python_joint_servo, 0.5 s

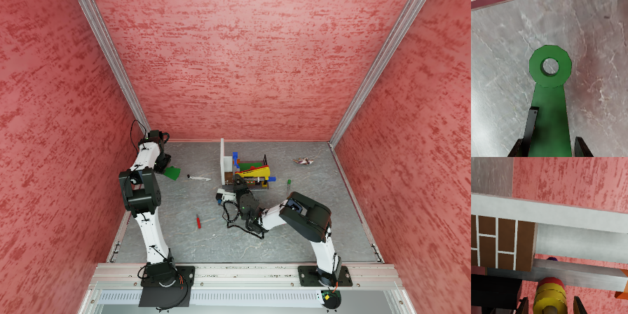R joints 56 120 51 68 44 -98, 373 36 144, 98 20 -1, -2 14 99, 37. L joints 11 123 106 -60 -7 -62, 455 417 95, 19 17 -97, 95 -29 13, 39. Camera -126 56 892, 64 -1 -77, 0 -100 1
right.servo_j([0.977, 2.092, 0.896, 1.184, 0.772, -1.703])
right.gripper.move(0.037)
left.servo_j([0.196, 2.150, 1.847, -1.050, -0.127, -1.080])
left.gripper.move(0.039)

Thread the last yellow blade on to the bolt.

right.servo_j([0.992, 2.071, 0.879, 1.185, 0.804, -1.686])
right.gripper.move(0.036)
left.servo_j([0.079, 1.956, 1.678, -0.903, -0.034, -1.032])
left.gripper.move(0.000)
